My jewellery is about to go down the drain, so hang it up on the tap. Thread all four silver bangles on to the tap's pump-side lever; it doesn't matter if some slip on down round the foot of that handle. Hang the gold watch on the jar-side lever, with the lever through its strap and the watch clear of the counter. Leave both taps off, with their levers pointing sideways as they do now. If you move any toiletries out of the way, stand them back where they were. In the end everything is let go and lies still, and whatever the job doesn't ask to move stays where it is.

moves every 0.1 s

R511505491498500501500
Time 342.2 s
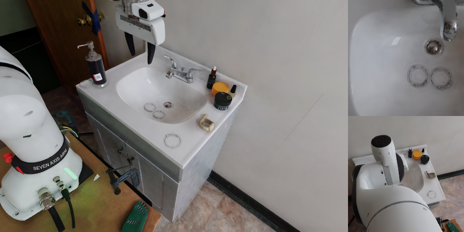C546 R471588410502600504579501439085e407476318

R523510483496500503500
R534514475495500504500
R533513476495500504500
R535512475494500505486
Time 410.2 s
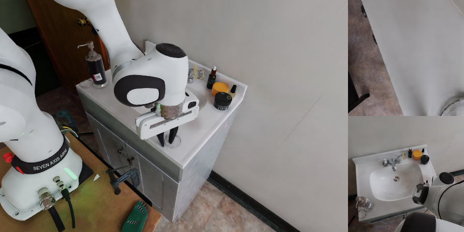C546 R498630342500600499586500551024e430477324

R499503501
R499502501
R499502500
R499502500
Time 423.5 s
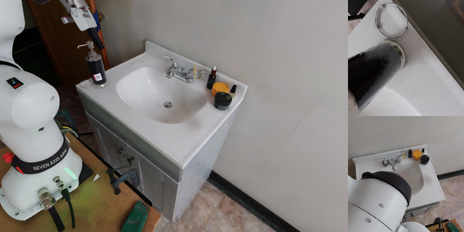C546 R417601451544587478484531594024e420488364

R461505483510510499500
R459507477511510499500
R460507473511510499500
R468505473510510499500
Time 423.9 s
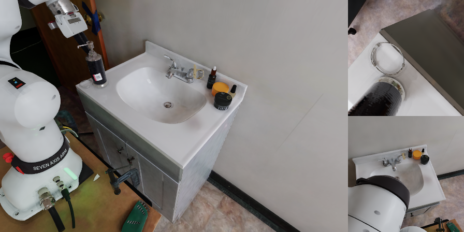C546 R405605445542589482493523597024e417487361

R475505468510510499500
R481506463511510499500
R486505465510509499500
R492505461511509499500
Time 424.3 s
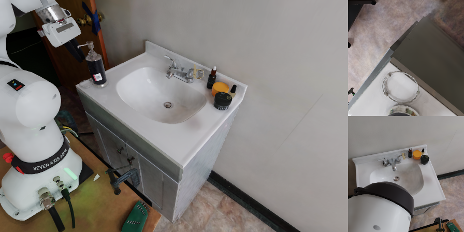C546 R399609436540591485501516599024e415484355

R497503460511509499500
R500502461510508499500
R502498471508506498500
R504497476507505498500
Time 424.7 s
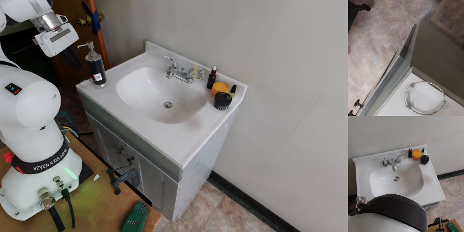C546 R398612425539591489507509599024e412480347

R504497481507505499500
R504498483506504499500
R504498485506504499500
R504498488505504499500
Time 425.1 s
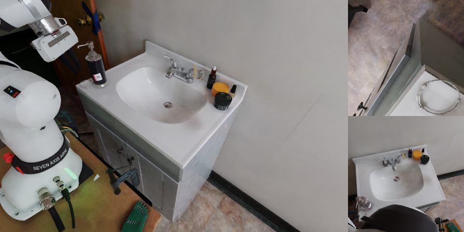C546 R399613420539592491510505599024e410478341

R504497490505503499500
R503497491504503499500
R503497492504503499500
R503497492504503499500
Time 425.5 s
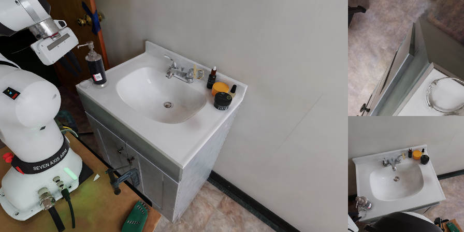C546 R400614417539592492512503599024e409478338

R502497495504502499500
R502496498504502499500
R501495500503502499500
R500495502
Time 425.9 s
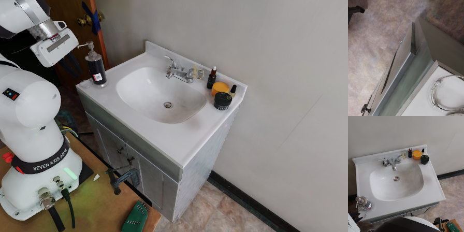C546 R401614415539592493513502599024e408477336

R500495503
R499496503
R499496502
R499497502
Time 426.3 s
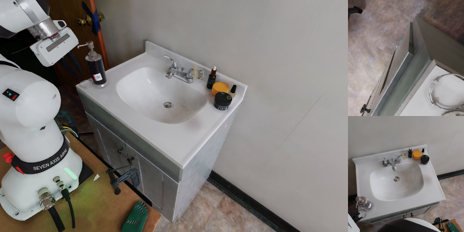C546 R401614416539592494514500599024e408477336

R499498501
hold
hold
hold
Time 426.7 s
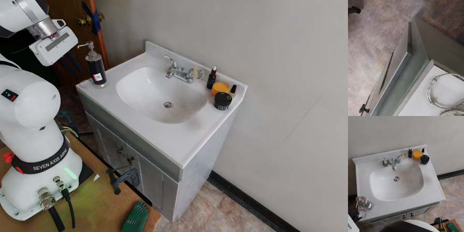C546 R401613416539592495514500599024e408477335

hold
R502514499500502502492
R503525498500504504492
R504530497500504505495
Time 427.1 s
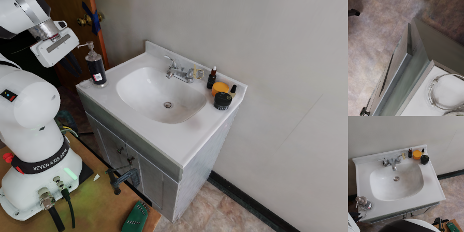C546 R401615415538593494517499599017e408477336

R503533498499504505500
R503532500499503504500
R502529501500502503500
R502526502500502503500
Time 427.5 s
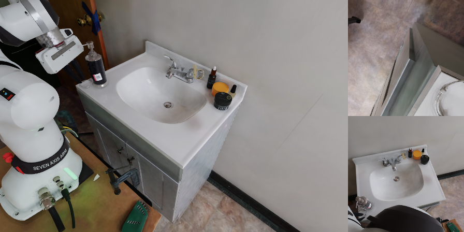C546 R402622414534594493521500598016e411478341

R501523502
R501520502
R501517502500500501500
R501514503
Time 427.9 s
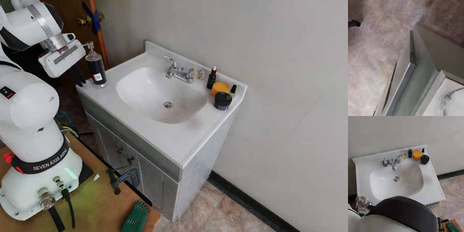C546 R402626414532594493523500597016e413479345

R501512503
R501511503
R501510503
R501510503
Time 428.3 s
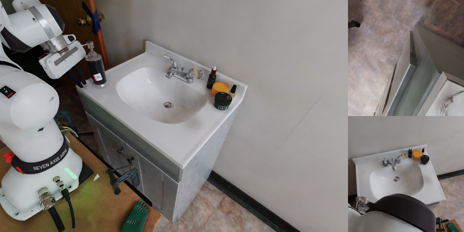C546 R402627414532594493523500597016e413480346

R501510503
R501510504
R501510504
R501510504
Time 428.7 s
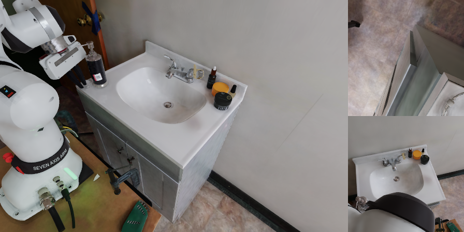C546 R402628414532594493523500597016e414480347

R501509504
R501509504
R501508504
R501508504
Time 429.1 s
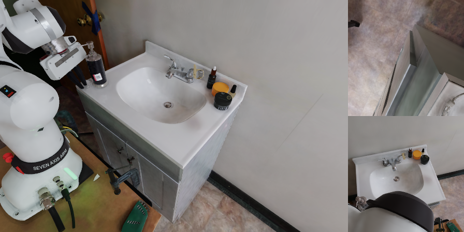C546 R403628414532594493523500597016e414480348

R500507504
R499505503
R498503502
R500500500
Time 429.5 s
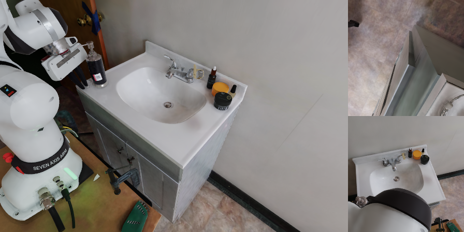C546 R403629415532594493522500597016e415481349

hold
hold
hold
R500500499500500500484
R500501499500500500484
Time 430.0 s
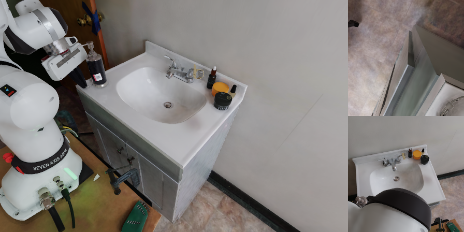C546 R403629415532594493522500597005e415481349

hold
hold
R499490499
R497478500
R496467500
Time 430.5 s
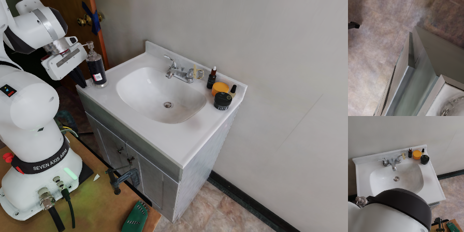C546 R402629415531595492524500597004e414481348

R496457500
R499461499
R501469497500498497497
R501479494500498497497
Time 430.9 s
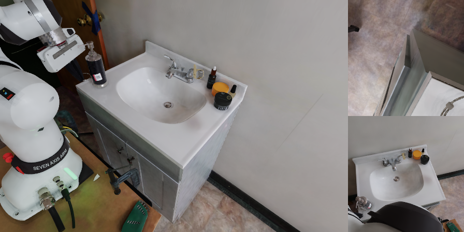C546 R401621417530595494524499597004e411479342

R501486492499498498497
R501490492
R501491491
R501491493
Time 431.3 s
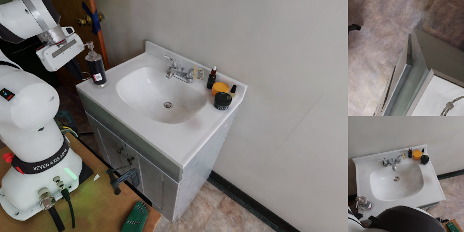C546 R401620416531595493523500597004e411478340

R501492495
R501494497
R501497499
hold
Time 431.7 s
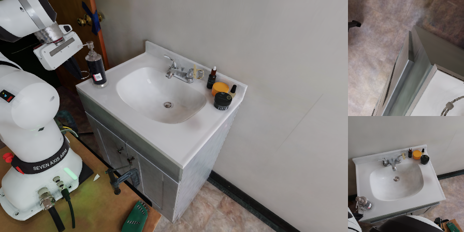C546 R402618415532594494522499598004e409477337

R500502501
R499503501
R499503501
R499503501
R499503502
R499503502
R499503502
R499503502
R500502502
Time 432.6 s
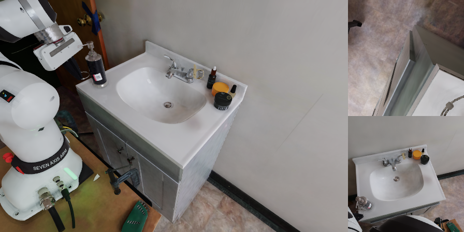C546 R402618414532594493522500598004e409477337

R500501503
R500500503
R501500503
R501500503
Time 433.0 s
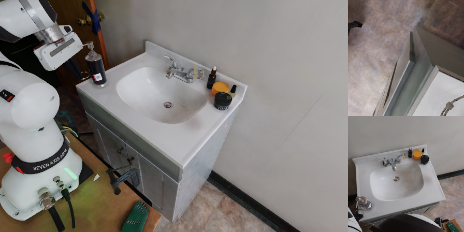C546 R401618415532595493522500598004e409478337

hold
hold
hold
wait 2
R492485517496493497497
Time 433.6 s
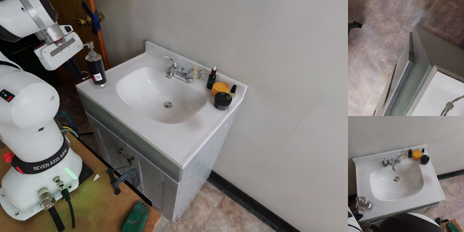C546 R402618415532595493522500598004e410478338

R485470533492487495497
R489465543490484494497
R494467547489484495497
R503474545488485495497
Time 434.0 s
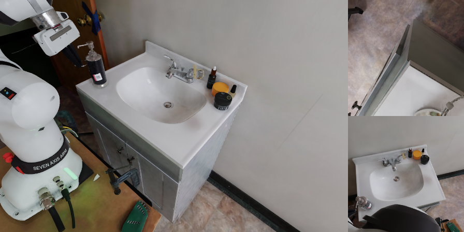C546 R400608427538592492509505599004e411479343

R505485532490489497497
R512489529490490497497
R520489528489489497497
R527486530489488496497
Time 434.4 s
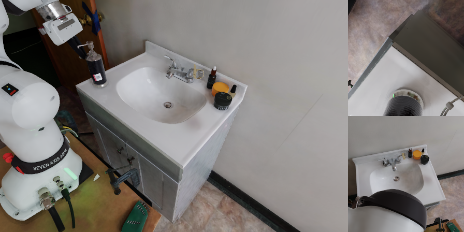C546 R405604437543590489499513599004e414481350

R522488525491490497497
R526488522491491498497
R530488519490490498497
R536487519490489497497
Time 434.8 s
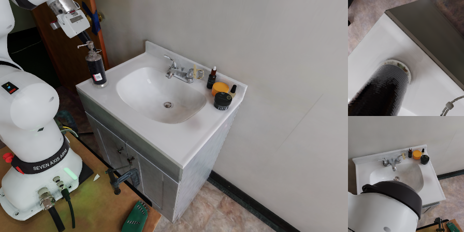C546 R414601444546588486490520597004e417483355

R529489515492491497497
R531489513492491497497
R533489511491491497497
R538488512490490497497
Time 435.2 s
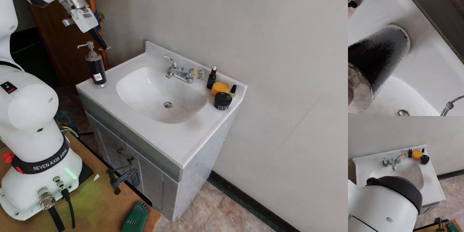C546 R425598448550585485483527595004e420485357

R531489510491492498497
R532490510491492498497
R534490509491491498497
R538490510491490498497
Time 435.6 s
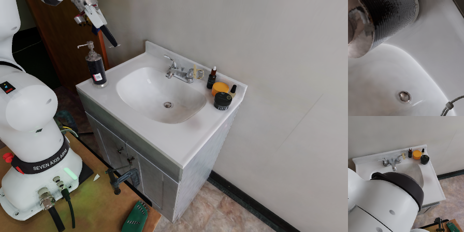C546 R437596452554583483477534591004e422486359

R531491507492492499497
R533491507492492498497
R534491508491492498497
R539490509490491498497
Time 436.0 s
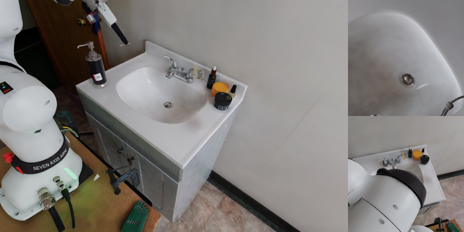C546 R449594454557580482471540587004e425487360

R531492507491493498497
R533493508491492499497
R534494508491492498497
R539493509490491498497
